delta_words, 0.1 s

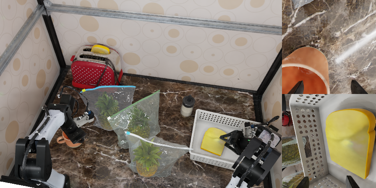R 395 1073 572, -65 62 45, 55 78 -29, 50. L -286 1065 594, 13 99 10, 64 -1 -77, 65. Camera 1168, 0 79 62, 100 -1 0

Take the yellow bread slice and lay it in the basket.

R right 3 up 34 near 3 tipaway 4 cw 2 tipright 4 open 41 L left 5 down 13 near 4 tipnear 2 tipleft 2 close 1
